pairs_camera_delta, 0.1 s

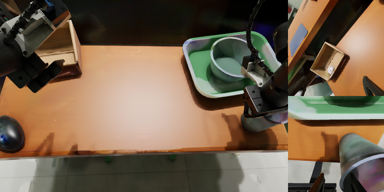R 276 39 499, 5 47 88, 98 -19 4, 43. L -193 -98 381, 11 -38 92, 61 75 24, 92. Camera 562, 3 -46 -89

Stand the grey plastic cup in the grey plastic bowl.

R: position x=+5 y=-1 z=+13 rotation rx=+1.5 ry=+0.3 rz=+0.5 grip=+1 | L: position x=+0 y=+0 z=+0 rotation rx=-0.1 ry=+0.0 rz=+0.0 grip=+1
